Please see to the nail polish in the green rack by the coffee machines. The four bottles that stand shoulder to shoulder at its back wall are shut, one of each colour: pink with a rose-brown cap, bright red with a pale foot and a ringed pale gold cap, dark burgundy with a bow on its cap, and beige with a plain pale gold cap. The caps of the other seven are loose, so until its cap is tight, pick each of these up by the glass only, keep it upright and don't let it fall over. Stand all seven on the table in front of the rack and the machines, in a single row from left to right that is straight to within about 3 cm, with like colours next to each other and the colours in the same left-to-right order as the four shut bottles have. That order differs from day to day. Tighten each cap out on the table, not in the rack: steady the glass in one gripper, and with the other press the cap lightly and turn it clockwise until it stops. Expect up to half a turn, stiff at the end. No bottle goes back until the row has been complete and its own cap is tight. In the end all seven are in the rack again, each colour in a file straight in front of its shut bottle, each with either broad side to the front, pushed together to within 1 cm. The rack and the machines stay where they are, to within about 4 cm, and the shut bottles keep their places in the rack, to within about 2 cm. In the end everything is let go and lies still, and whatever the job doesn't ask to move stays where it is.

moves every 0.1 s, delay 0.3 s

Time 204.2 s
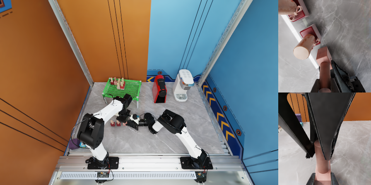C550 R470713350400508502502502600021 L471704350501600499542500591016

L502501502502575499490
L500502503503576497490
L500500500500500500490
R500500497 L500500500500500500490
R500500497 L501500500500494500490
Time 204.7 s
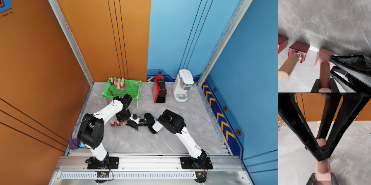C550 R470713350400509502502501600021 L470704349500600499593500536016

L500500503
L501500503
L501500503
L502500504502508499490
L503500505502515499490
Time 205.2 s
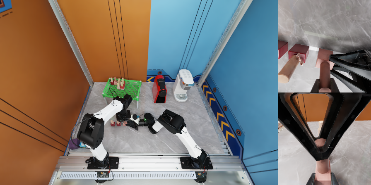C550 R470713349400509501501502600021 L470704348500600498598501521016

L503500505502521498490
L502500505502525498490
L502500505502529498490
L503500503501532498490
L503500502501533498490
R500500498 L503500502501535497490
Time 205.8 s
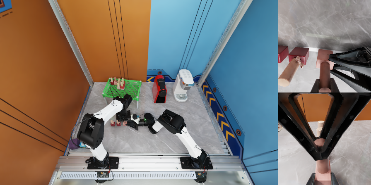C550 R470713350400509502502502600021 L470704349499600499600501509016

R500500498 L503500502501535497490
R500500498 L504500501501535497490
R500500498 L504500501501534497490
R500500498 L504500501501534497490
R500500498 L504500501501527497490
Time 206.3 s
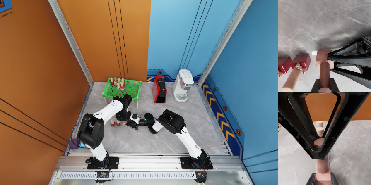C550 R470713350400509503503502600021 L470704349499600499599501483016

R500500498 L504500501501520497490
R500500498 L504500501501514497514
R500500498 L504500501501511497508
L504500501501509497506
R500499505501503500490 L503500501501505497500
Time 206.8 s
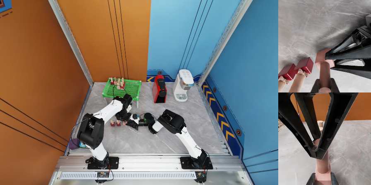C550 R470713350400509503503503600021 L470704349499600499590501457016

R500499506501504500490 L503500501
R500499506501504500490 L502500500
R500499506501504500490
R500499506501504500522 L500499498498490496500
R500500505501503500522 L500497497498481493500
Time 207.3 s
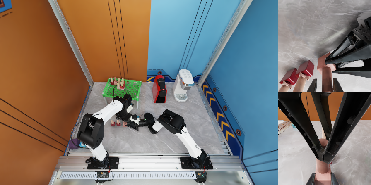C550 R470713348400509498498503600021 L470704349500600500585500448023

R500499503500502500518 L499498498497475492500
L501498498497472492500
R507497500 L502501501513478492500
R514495500 L503503503529484493500
R520493499 L503501507542489493500
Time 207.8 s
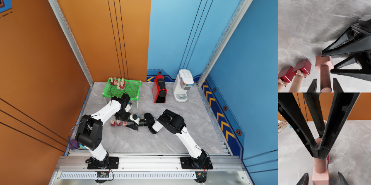C550 R470713349400509501501503600041 L470703349507600500592494461023

R523489500 L507495521551492493500
R517489500 L508493531548493494500
R509489499501498502500 L507490533542493494500
R503489496502497502500 L506486532529493495500
R502490496502497502500 L505484528520493496500
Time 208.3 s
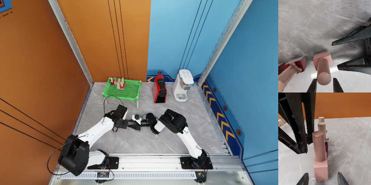C550 R475714349401511503503504600041 L469708343514593534596496471023

R502490495502497502500 L505485522513495497500
R502491495501497502500 L504490515508496498500
R501492496501497502500 L502494510505497499500
R500494498 L501496507503497499500
R501497499 L501498505502498499500
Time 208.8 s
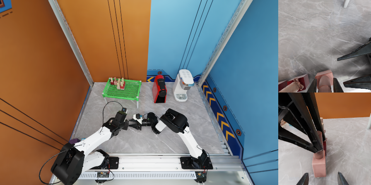C550 R476713350401511503503504600041 L470706349516580558596500473023

L501499503
L501501502
hold
hold
hold
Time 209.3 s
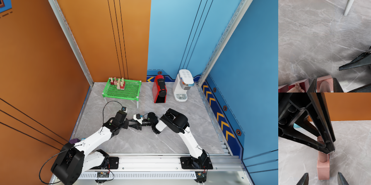C550 R476711348400509500500503600041 L471705352515577562597500476023

L500500500500500500477
L500499500500500500477
L500500500500500500487
L500499500500500500487
L500499500500500500487
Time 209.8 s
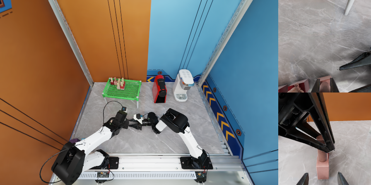C550 R477711349400509500500503600041 L471705352515577562597500476015

L500488501
L500476503
L498454508
L496436512
L490429513500499500490
L483433511498498501490
L477442510496499503490
